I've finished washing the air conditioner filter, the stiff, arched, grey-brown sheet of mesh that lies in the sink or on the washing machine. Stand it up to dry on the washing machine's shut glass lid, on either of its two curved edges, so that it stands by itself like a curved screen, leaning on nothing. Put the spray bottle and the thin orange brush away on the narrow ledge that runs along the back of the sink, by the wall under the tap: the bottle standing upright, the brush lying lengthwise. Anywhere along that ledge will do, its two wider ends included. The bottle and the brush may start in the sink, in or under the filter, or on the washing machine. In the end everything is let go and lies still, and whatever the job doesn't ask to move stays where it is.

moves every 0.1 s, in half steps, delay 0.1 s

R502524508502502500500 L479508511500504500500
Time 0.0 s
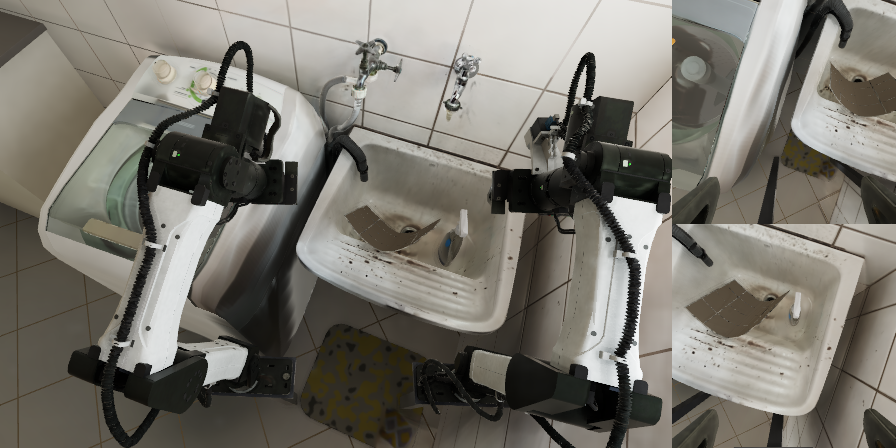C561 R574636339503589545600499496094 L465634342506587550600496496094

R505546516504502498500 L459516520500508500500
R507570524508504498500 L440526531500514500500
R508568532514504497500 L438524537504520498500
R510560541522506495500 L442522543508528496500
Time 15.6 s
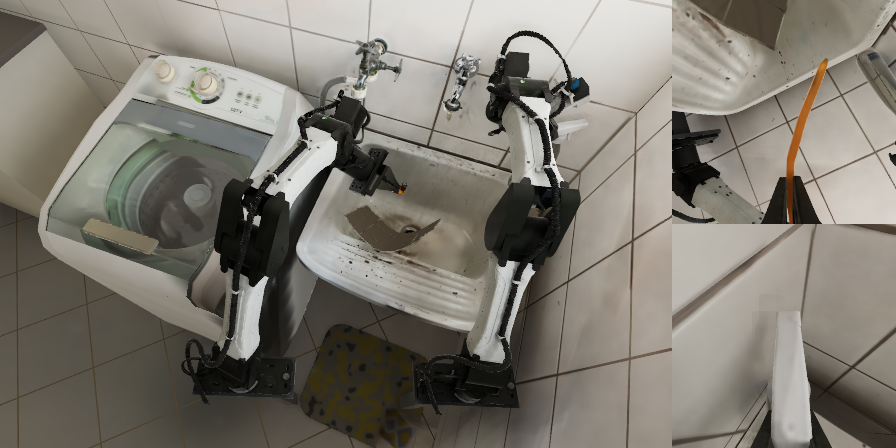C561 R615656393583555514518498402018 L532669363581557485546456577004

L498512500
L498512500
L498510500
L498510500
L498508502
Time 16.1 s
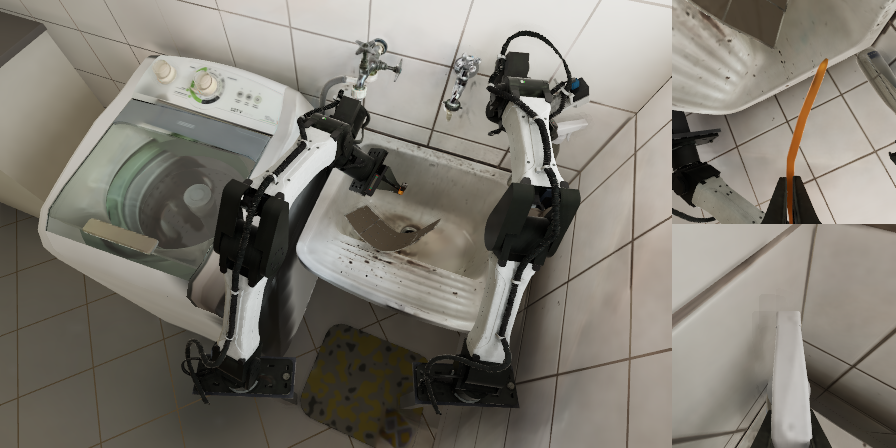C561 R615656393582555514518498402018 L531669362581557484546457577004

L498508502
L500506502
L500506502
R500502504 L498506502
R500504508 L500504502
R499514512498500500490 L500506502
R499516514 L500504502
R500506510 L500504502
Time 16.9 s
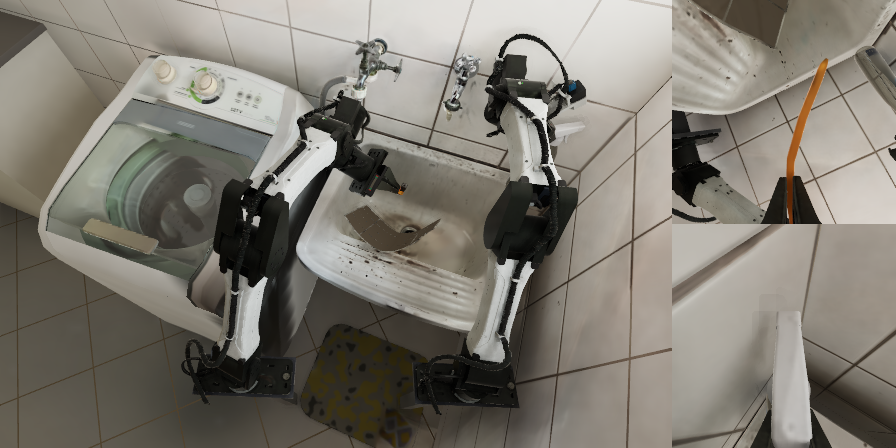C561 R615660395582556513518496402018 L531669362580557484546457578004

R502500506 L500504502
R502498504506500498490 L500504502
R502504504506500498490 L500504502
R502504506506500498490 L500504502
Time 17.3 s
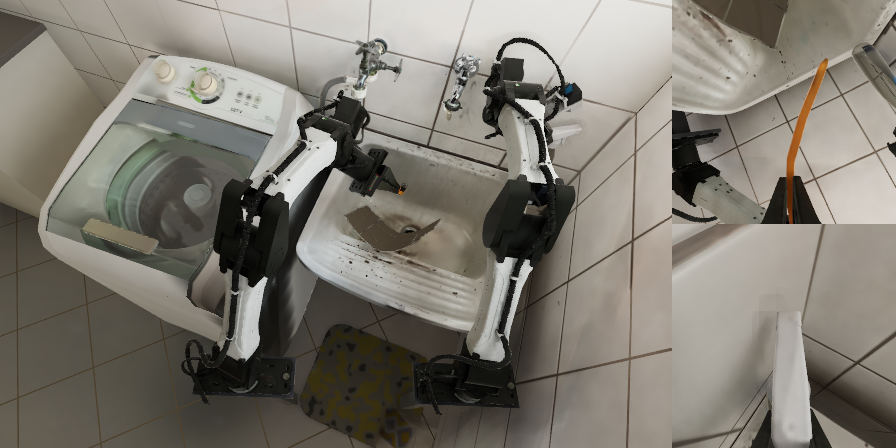C561 R616661395582555512518495402018 L531669362580557484546457578004

R500510504 L500504502
R496516502 L500504500
R496516502 L500504500
R496514502504500504490 L500504500
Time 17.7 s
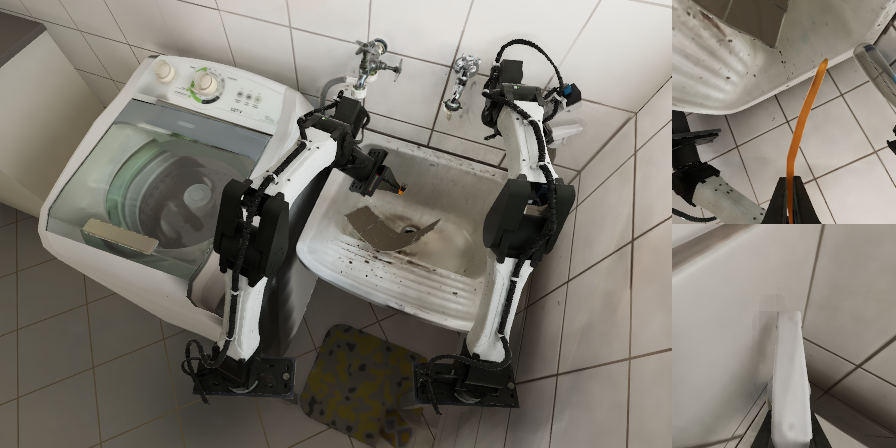C561 R616661395584553512517496402018 L531669362580557484546457578004

R496514502502498506490
R496514502502498506490 L500504502
R494514504502498506490
R494514504502498506490
R494514504502498506490
R496514502502498506490
R494514504
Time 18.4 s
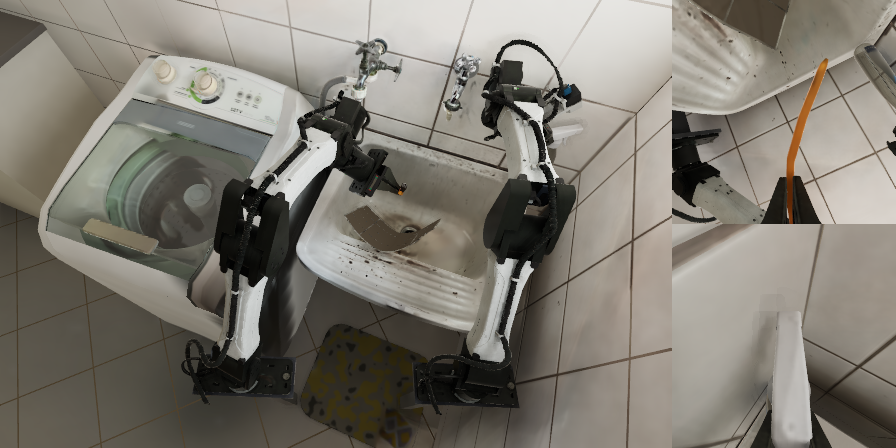C561 R616661395584553513517496402018 L531670362580557484546457578004

R494514504
R496512504
R498512504
R496510504
R496512504
R496510504
R496510504
R496510504
R496510504
R496510504
R496510504
R498508502500500504505
R500504500
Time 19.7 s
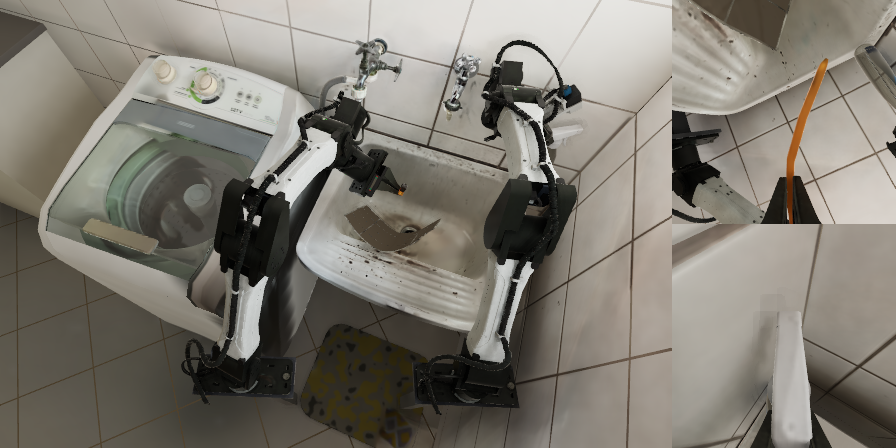C561 R616662395584553513517496402018 L531670362580557484546457578004

R500504500500498504525
R498504500500498504525
R500498498500500500515
R506478498504504494500
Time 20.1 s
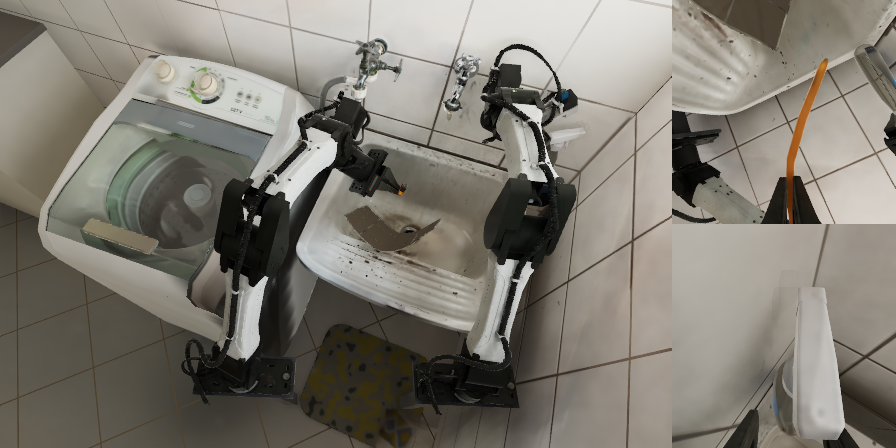C561 R614666395580559514521496402041 L531670362580557484546457578004

R510472498504504490500
R512470497505506488500
R492452494505490488500
R470432493504474490500
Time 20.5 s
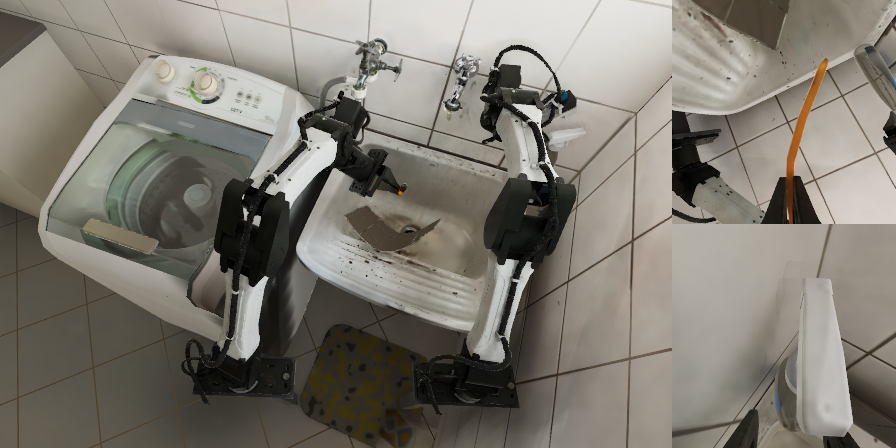C561 R614666395579559515521496402041 L531670362580557484546457578004

R451426482506460490500
R433410487516450493500
R424418494524444493500
R428434505526442493500
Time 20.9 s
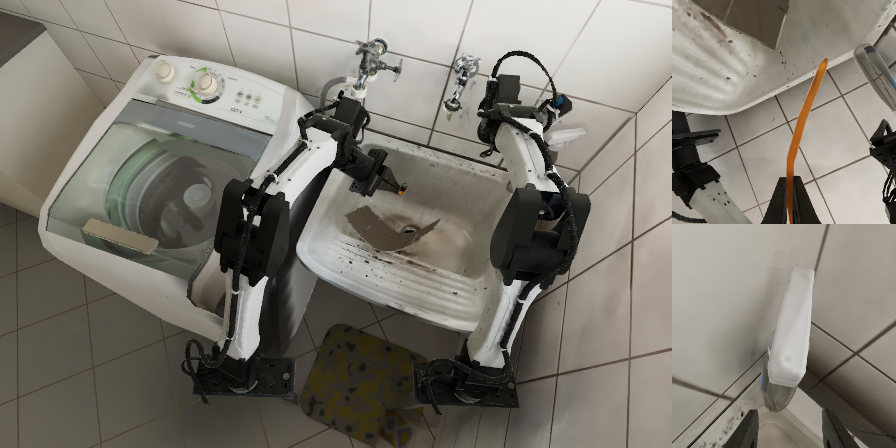C561 R607662388577558529539494408041 L531670362580557484546457578004

R435456511526440493500
R439466515526440491500
R437464517529440489500
R435456519533440490500
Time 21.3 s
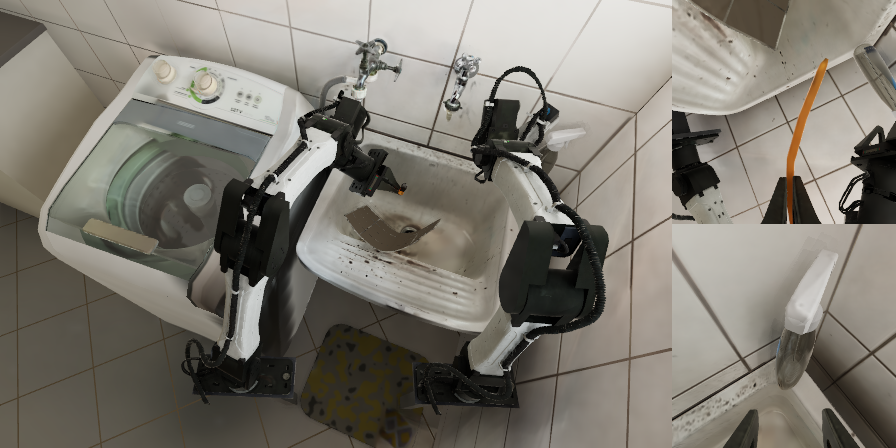C561 R599664384567555549561497421041 L531670362580557484546457578004

R433452519535438488500
R435450517535438488500
R433452517535438486500
R433450515535438484500
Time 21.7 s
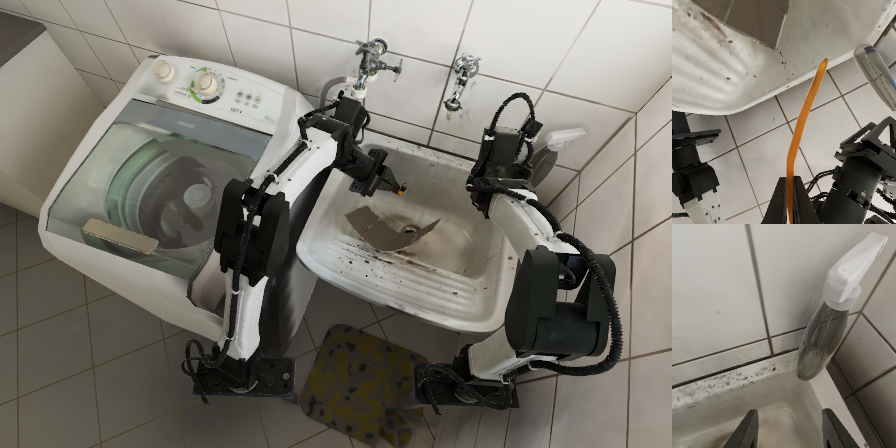C561 R591667382553549569580499440041 L531670362580557484546457578004

R435452513535440482500
R436450509535440482500
R438448507537440480500
R438448505537440480500
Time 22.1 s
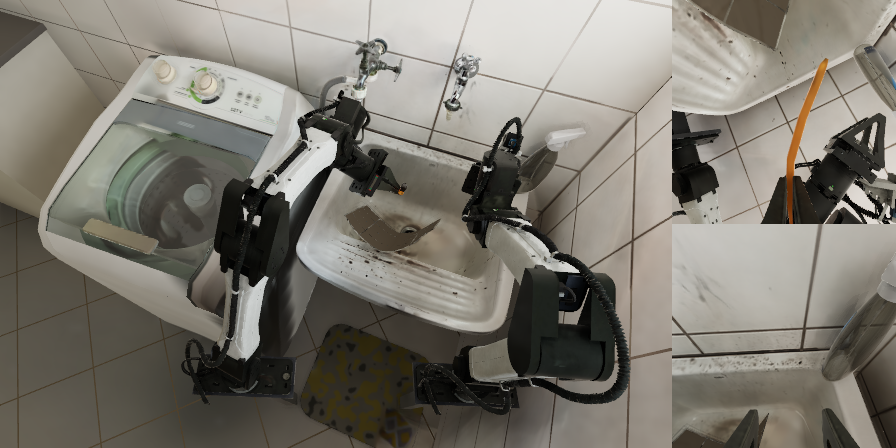C561 R582670379535543584593497463041 L531670362580557484546457578004

R442448501539440478500
R442446499539440476500
R438444497539440474500
R436442495539440474500
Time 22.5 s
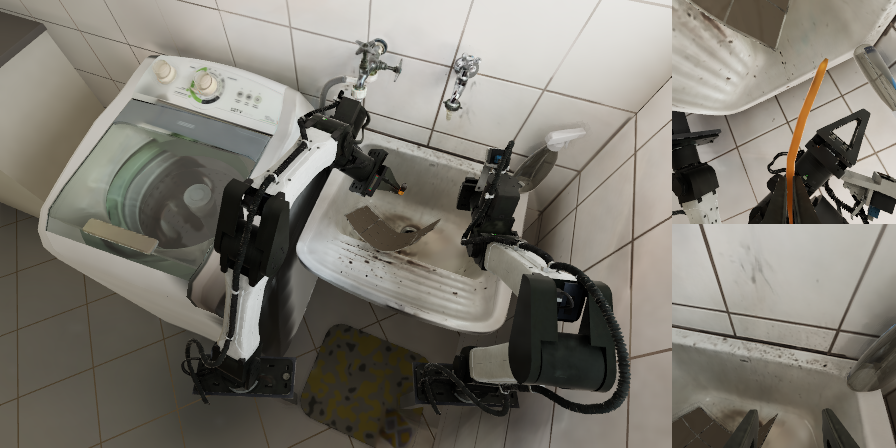C561 R575674377515536592599492487041 L531670362580557484546457578004

R436442493541442472496
R436446489539442472500
R437452487539442470500
R437460485537442470500
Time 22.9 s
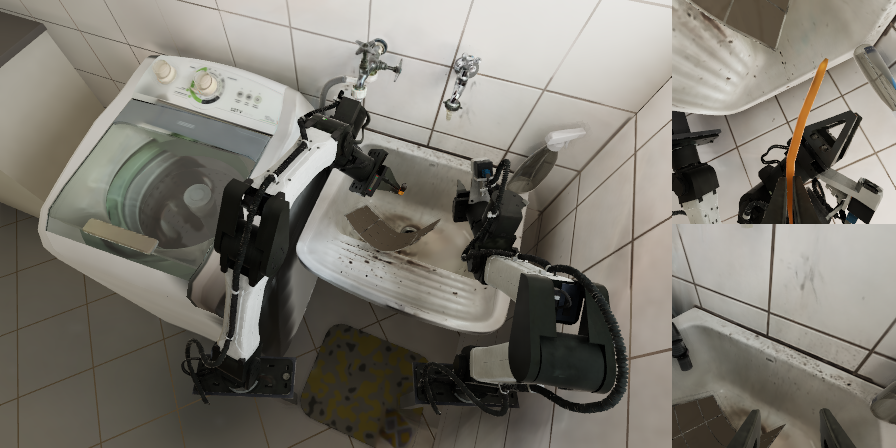C561 R568674374495526596598483510038 L531670362580557484546457578004

R439470483536442468500
R439478479534444468500
R439478477534444466500
R437478473536444466500
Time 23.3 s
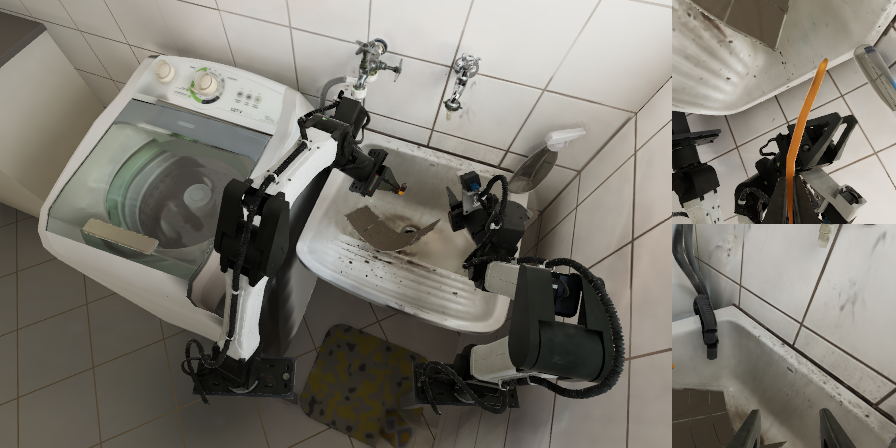C561 R561675371475520595590470530038 L531670362580557484546457578004

R439478473536444466500
R441482469536446466500
R443484469536446464500
R446488465536448464500
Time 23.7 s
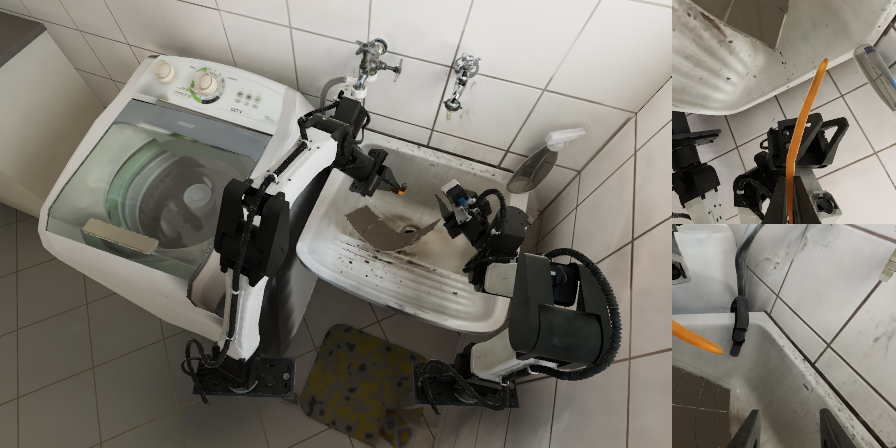C561 R554676367456515588576454546038 L531670362580557484546457578004

R459486474529460473500
R461488474527462475500
R465490474525466477500
R467492476525466477500
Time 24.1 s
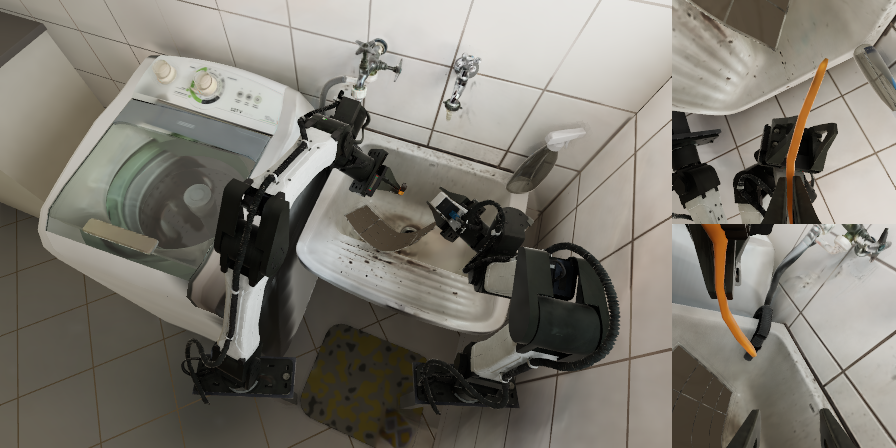C561 R549677364443513581561441553038 L531670362580557484546457578004

R475492481521474483500
R479494483519476485500
R479494485519478487500
R479494483519476485500
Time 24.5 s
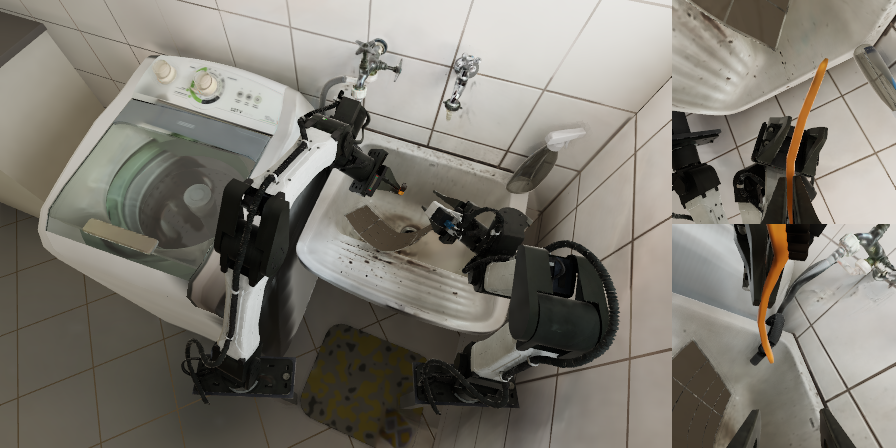C561 R546678362437513577552434554038 L531670362580557484546457578004

R479494483519476485500
R479492483519476485500
R483494487512482491500
R486494491508486494500
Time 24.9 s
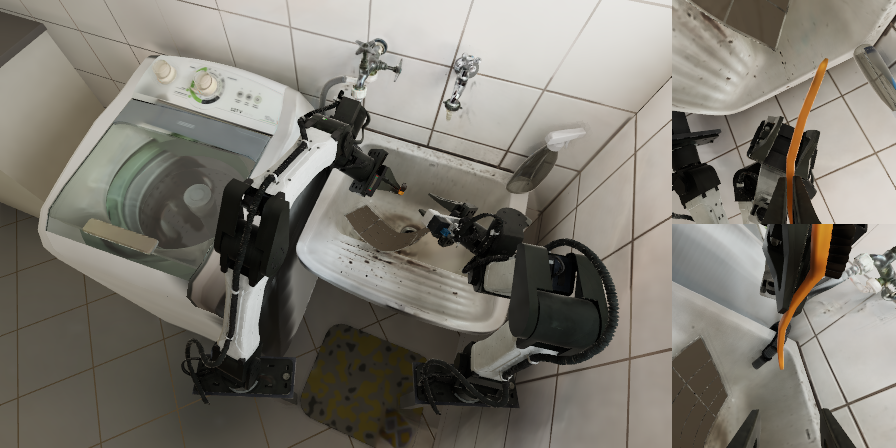C561 R545678360432512573543427553038 L531670362580557484546457578004

R490494494504488498500
R490494496504490498500
R492496496502490500500
R492496496502492500500
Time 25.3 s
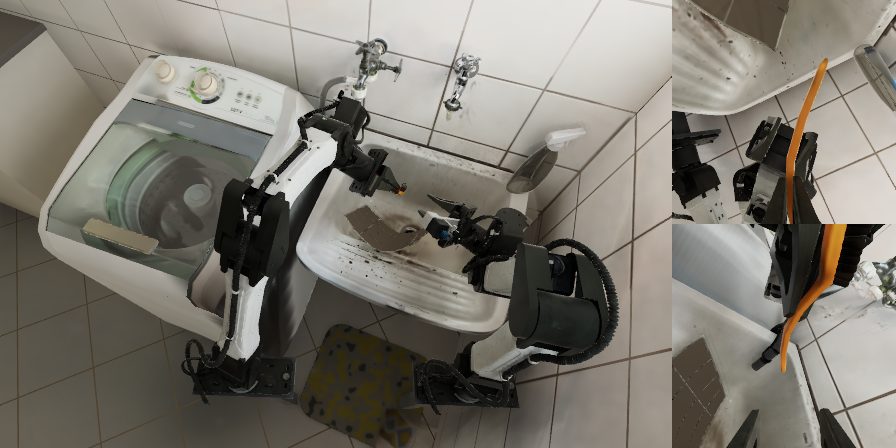C561 R544678360431512572542426552038 L531670362580557484546457578004

R494496498502492500500
R496496500
R498496502
hold
